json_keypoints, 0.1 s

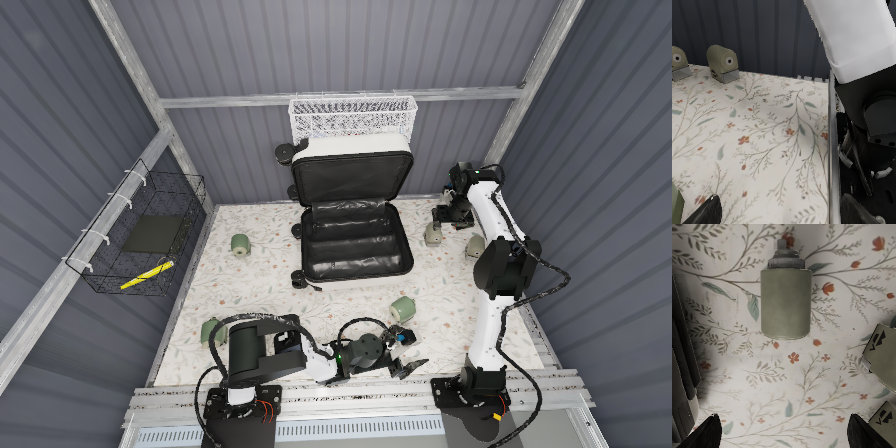R 453 -331 154, 16 0 -99, -3 -100 -1, 74. L 92 -163 104, 21 -96 -21, -98 -22 3, 70. Camera -124 49 873, 65 -1 -76, -4 -100 -2
{"right": {"points": [433.7, -330.9, 272.5, 454.5, -283.5, 154.4, 451.5, -377.8, 153.7]}, "left": {"points": [67.2, -48.7, 130.0, 48.0, -173.2, 106.0, 136.0, -153.5, 103.0]}}

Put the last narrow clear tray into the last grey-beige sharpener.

{"right": {"points": [438.4, -330.9, 266.1, 457.9, -283.6, 147.8, 454.8, -377.9, 147.2]}, "left": {"points": [67.2, -48.7, 129.8, 47.6, -173.2, 105.8, 136.3, -153.4, 102.8]}}
